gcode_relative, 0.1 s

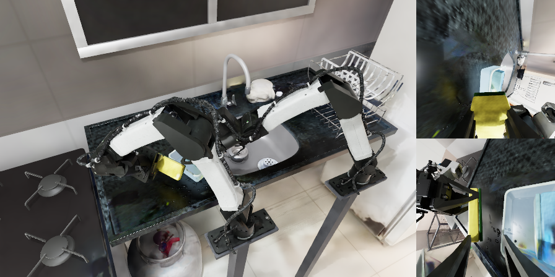R 251 294 105, 33 72 -61, 42 -69 -59, 52. L 300 381 88, 43 -64 -64, 34 -54 77, 40. Camera -346 503 794, 66 -31 -69, -42 -91 0

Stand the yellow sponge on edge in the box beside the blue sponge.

T1 G91 G1 X0.1 Y0.1 Z-0.4 A0.1 B-0.2 C-0.1 S52.5
T2 G91 G1 X0.0 Y0.0 Z0.0 A0.0 B0.0 C0.0 S34.5
